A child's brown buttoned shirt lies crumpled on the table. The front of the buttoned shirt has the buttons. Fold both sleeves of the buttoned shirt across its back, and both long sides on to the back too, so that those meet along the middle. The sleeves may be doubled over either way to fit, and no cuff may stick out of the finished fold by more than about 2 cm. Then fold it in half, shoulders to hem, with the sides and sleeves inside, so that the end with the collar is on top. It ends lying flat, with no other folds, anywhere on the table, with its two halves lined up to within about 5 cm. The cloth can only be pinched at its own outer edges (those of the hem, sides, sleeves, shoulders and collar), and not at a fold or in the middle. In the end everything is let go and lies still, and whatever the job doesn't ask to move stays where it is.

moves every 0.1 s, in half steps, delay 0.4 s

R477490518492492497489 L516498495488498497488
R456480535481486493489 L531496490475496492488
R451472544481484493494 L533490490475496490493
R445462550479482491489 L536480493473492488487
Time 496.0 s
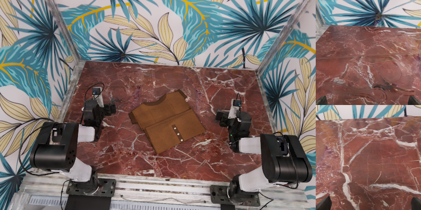C557 R591702374509542590600500490094 L434696388501536593600499499094

R445474542473482490489 L533494488465488488487
R452484534471484490494 L529502486465488490494
R448494536469480490488 L531506482463486493488
R446510534463478489489 L528510478459482493488
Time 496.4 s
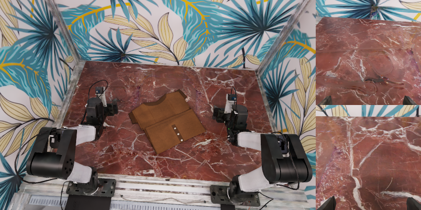C557 R585699379503547588600498498081 L439696386503544590600496499079

R450518528465480490494 L525506480466484494493
R442514530467478490489 L527508480466480494488
R436514533467474490489 L526522474460478497488
R444514528471478492494 L522524478464480499493
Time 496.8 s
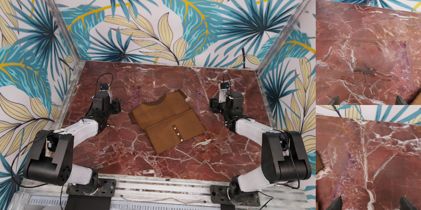C557 R577693387497555583600494508065 L446696384504558581600491502061

R440516530469474492490 L524524476464478499489
R438522529467472492490 L524526474462474501489
R444520528471476494494 L522522478466478500494
R438526527471474494490 L524526476466476502500
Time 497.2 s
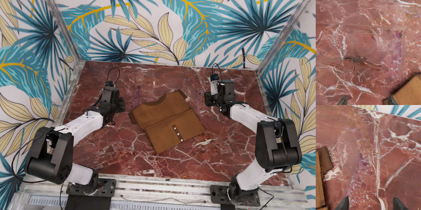C557 R568694395491566574598491519052 L453696382502571571599488509046

R435534523468472494490 L520530472464472505500
R442530524472474496495 L518528475466474506500
R437536523470472496500 L522530472467474508500
R441538514470472496500 L516530471467474510500
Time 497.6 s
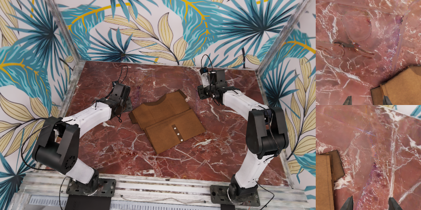C557 R560695402486575565595491531040 L460699380499581558598488518035

R441536518472472496500 L516530473469476510500
R458532501476480498500 L506520475477482510500
R465530492478482498500 L492510476485486509500
R469528492478484498500 L487502483491490509500
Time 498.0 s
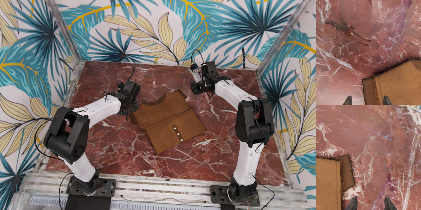C557 R551699410481582555590493543032 L466704378494589545595492529035

R468524502482484499500 L487498489495492508500
R468524498482486499500 L489496493495496508500
R473526490482486499500 L490496495497496508500
R475522490484488499500 L492498497496498506500
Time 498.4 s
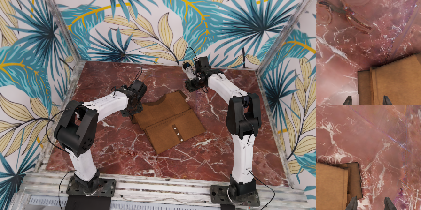C557 R545702414477586546586495551032 L469707376490593535593496536035

R477520490486488501500 L492502495496498506500
R477518492486490501500 L496504496
R477518492486490501500
R479518489486490501500
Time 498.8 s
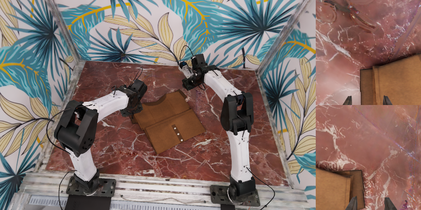C557 R542704417476588541583497556032 L468706375488593534593498538035

R483516483488492501500
R487514481488494501500
R489512483490496501500
R489510485492496501500
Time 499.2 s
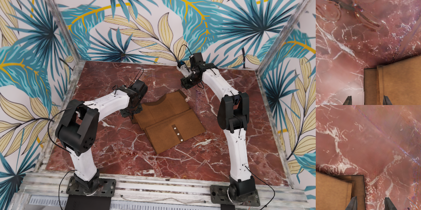C557 R540706419475589538581498558032 L467707374486594532592501538035

R489510487492496501500
R489510489494496500500
R493508492
R498504494
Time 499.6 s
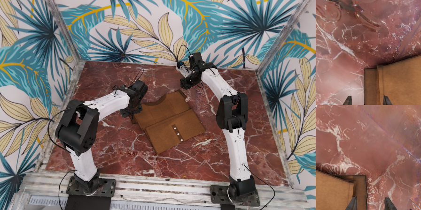C557 R540706418475590536581499559032 L467707374486594532592501538035

hold
hold
hold
hold
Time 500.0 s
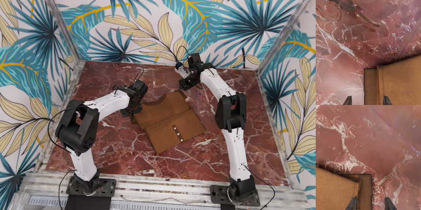C557 R538707417474591533579501561032 L467707374486594532592501538035

R500518504500498500492 L496518502500500498489
R498532506500496500492 L494532502502500498489
R499542508 L490542503500500500495
R501538508 L490542495
R500534506500496500500 L490540495
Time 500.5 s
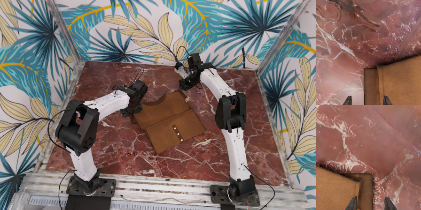C557 R538707416474591533579501561031 L467707375486594532592501538033

R502530506 L490536495
R502530506 L487536493
R504528506 L487534493
R504528504 L487532493
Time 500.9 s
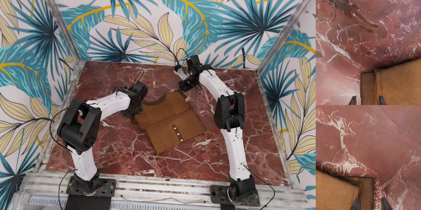C557 R538712417473591532578501562025 L468710376486593534592500538025

R504530504 L489532493
R504532504 L487534491
R506530502 L487532489
R506524502 L487526489
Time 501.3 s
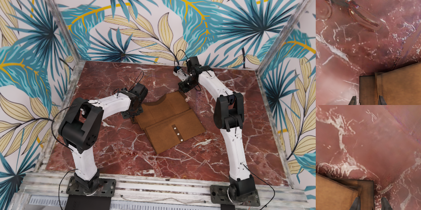C557 R537714417473591531577501564025 L468713376487593534592499539025

R506518502 L489520489
R504512504502502502495 L489518489496500502494
R504512504502502500494 L487518489496500502495
R504512502 L489514489
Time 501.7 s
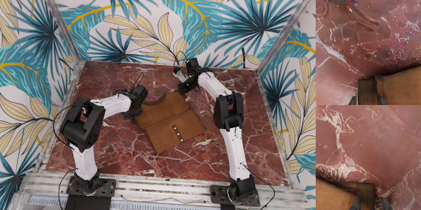C557 R537717417473591531577501564025 L468716376487593534592499539025

R506508500 L494508494
R508508497 L498504498
R510508495
R509508491496502496493 L500502498498500500492
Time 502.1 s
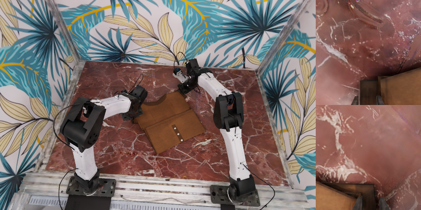C557 R537718418472590532577501564020 L467717375486593533592500539020

R509508491496502496493 L500502498498500500492
R509508491496502496500
R509508491496502494500
R509508491496502494500
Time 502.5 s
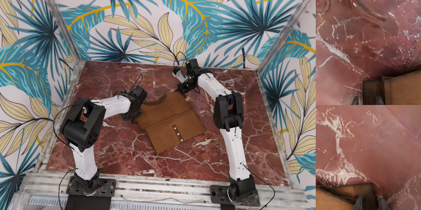C557 R536718419470589533577502564018 L466718375486593533592500539018

R509508491496502494500
R509508491496502494494
R509508491496502494494
R509508491496502494494
R509508491496502494490
R509508491496502496490
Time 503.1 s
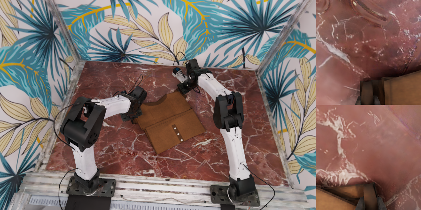C557 R536718418470589533576502565014 L466718375486593533592500539013

R509508491496502496490 L500498500500500498488
R509508491496502494490 L502498502500500498488
R509508491496502494490 L502498502502500498490
R509508491496502494490 L502498502502500500490
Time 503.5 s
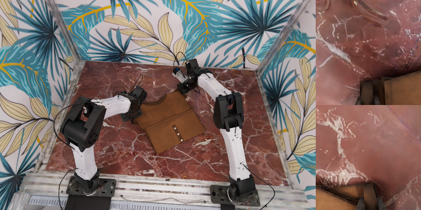C557 R536718418470589533576502565014 L466718375486593532592501539013

R509508491496502494490 L502498502502500500490
R509508491496502494490
R509508491496502494490
R509508491496502494490
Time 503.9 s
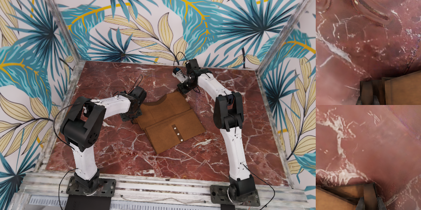C557 R536718418470589533576502565014 L466718375486594532592501539011

R509508491496502496490
R509508491496502496490
R509508491496502494490
R509508491496502494490
R509508491496502494490
R509508491496502496490
R509508491496502494490
R509508491496502494490
R509508491496502494490
R509508491496502494490
R509508491496502494490
R509508491496502496490 L498498500500500500514
R509508491496502494490 L498498500500500500511
R509508491496502494490 L500498500500500500509
R509508491496502494490
R509508491496502496490
R509508491496502496490
R509508491496502494490 L500500500
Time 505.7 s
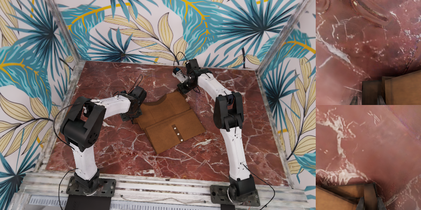C557 R536718418470589533576502564014 L466718375486594533592500539022

R509508491496502494490 L500502500
R509508491496502494490 L500506500
R509508491496502496490 L500508500
R509508491496502496490 L500508498500500500495
R509508491496502494490 L500508498500500500495
R509508491496502494490 L498508496
R509508491496502494490 L498506498
R509508491496502494490 L498506498
R509508491496502496490 L500506498
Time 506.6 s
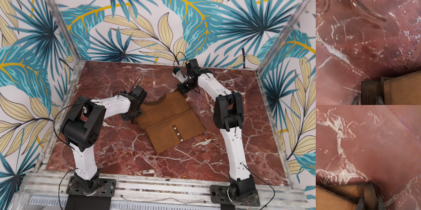C557 R536718418470589533576502564013 L466718375486593533592500539019

R509508491496502496490 L500506498498502500495
R509508491496502494490 L500506496498502500495
R509508491496502494490 L498506496
R509508491496502494490 L502506496
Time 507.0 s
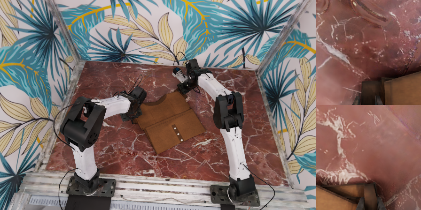C557 R536718418470589533576502564013 L466718375486593533592500539017

R509508491496502494490 L502504496
R509508491496502496490 L502504496
R509508491496502496490 L502504496496500500495
R509508491496502494490 L502504496496500500495
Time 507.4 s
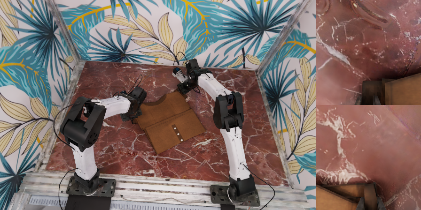C557 R536718418470589533576502564013 L466718375486593534592500539013

R509508491496502494490 L502504496
R509508491496502494490 L502504496
R509508491496502494490 L502504496
R509508491496502496490 L502504496498500500489
R509508491496502496490 L500504498
R509508491496502494490 L500504498
R509508491496502494490 L500504498
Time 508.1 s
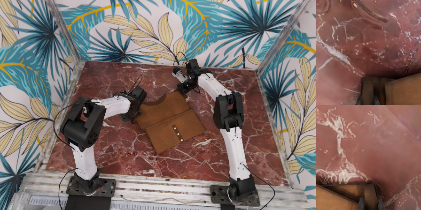C557 R536718418470589533576502564013 L466718375486593534592500539012

R509508491496502494490 L500504498
R509508491496502494490 L500504498
R509508491496502496490
R509508491496502496490
R509508491496502494490
R509508491496502494490 L500504498
R509508491496502494490
R509508491496502496490
R509508491496502494490
R526474476503510492490 L490468499501502508490
R545442463511518489490 L480434497501506516490
R562412449517524487490 L472400498504508524490
R567380461525526486490 L464372505512510527490
R567352479537530491490 L459354509520512527490
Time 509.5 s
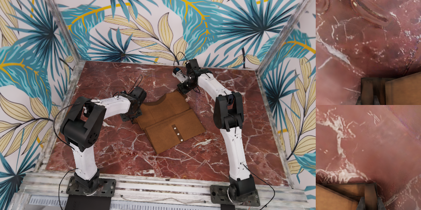C557 R536718418470589534576502564013 L466718375486593533592500539011

R545364507538524495490 L467384508520508521490
R548364503538526497490 L462390505520510523490
R554370492536528497490 L456390501520512523490
R570370465534532498490 L448374500524514524490
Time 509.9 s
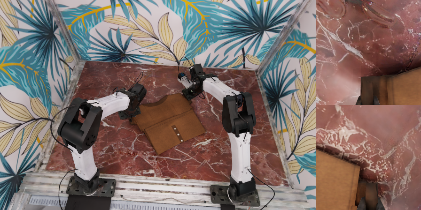C557 R545713406481592535581495558011 L463710373480593530593509535011

R579352462538536497490 L444358502530516522490
R557370488536528499490 L456384507527512518490
R557372488536528499490 L454388505527512518490
R558380476532530500490 L450388504526512520490
